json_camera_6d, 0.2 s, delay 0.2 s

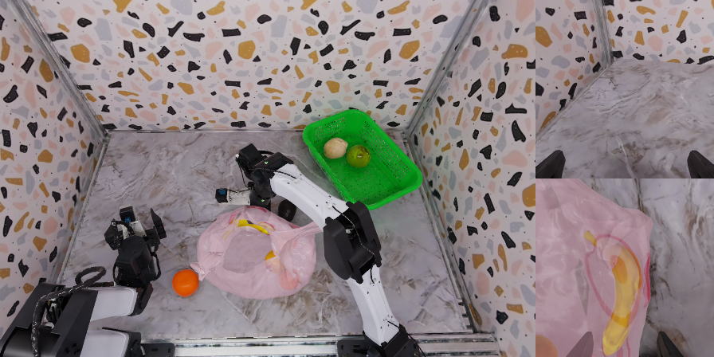R -47 101 937, -28 54 80, 1 -83 56, 50. L -367 109 889, -39 -65 65, 92 -26 29, 94. Camera 924, 1 -56 -83
{"right": {"position": [-0.047, 0.101, 0.937], "rotation": [-0.961, -0.159, -0.225, 0.006, -0.829, 0.559], "gripper": 0.050}, "left": {"position": [-0.367, 0.109, 0.889], "rotation": [0.024, -0.715, -0.699, 0.921, -0.256, 0.293], "gripper": 0.094}}

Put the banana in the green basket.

{"right": {"position": [-0.045, 0.103, 0.937], "rotation": [-0.962, -0.161, -0.220, 0.009, -0.825, 0.565], "gripper": 0.050}, "left": {"position": [-0.367, 0.109, 0.889], "rotation": [0.024, -0.715, -0.699, 0.921, -0.256, 0.293], "gripper": 0.094}}
